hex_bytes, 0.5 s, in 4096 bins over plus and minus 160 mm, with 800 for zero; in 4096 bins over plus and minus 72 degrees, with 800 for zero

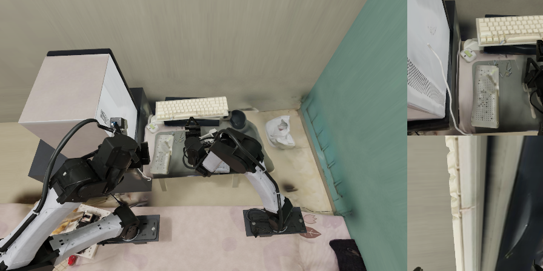R -65 801 605, -8 6 99, 1 100 -6, 77. L -238 588 365, -1 57 82, 100 -1 2, 91. Camera 902, -2 83 56, 100 2 0

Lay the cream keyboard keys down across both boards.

8008077FD8008008002CD800800800800800800000
